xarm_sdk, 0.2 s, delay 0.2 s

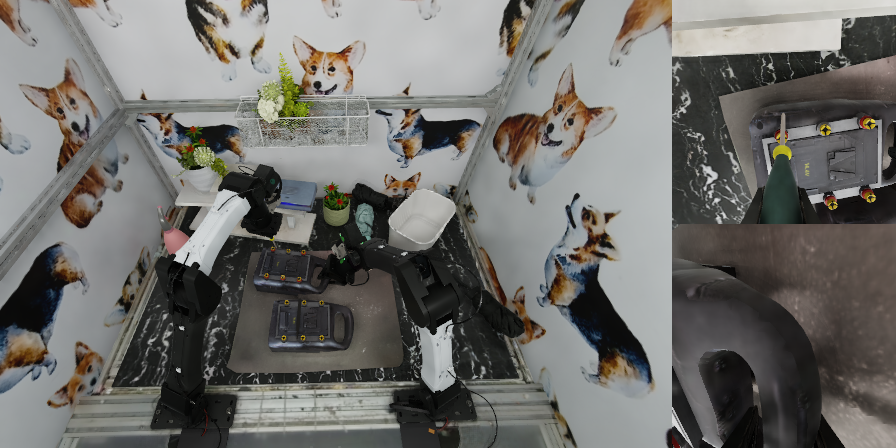R 355 -25 39, 4 66 -75, -8 -74 -66, 32. L 429 139 187, 22 -1 -98, -25 -97 -4, 19. Camera -127 -58 880, 65 -1 -76, -2 -100 -1
right.set_servo_cartesian([355.1, -25.0, 39.4, -138.4, 1.4, -5.0])
right.set_gripper_position(297)
left.set_servo_cartesian([428.9, 139.0, 187.0, -177.5, -12.3, -15.0])
left.set_gripper_position(180)

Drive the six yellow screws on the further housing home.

right.set_servo_cartesian([355.1, -25.1, 39.4, -138.4, 1.3, -5.0])
right.set_gripper_position(0)
left.set_servo_cartesian([418.6, 141.0, 175.3, -169.4, -2.7, -72.0])
left.set_gripper_position(0)
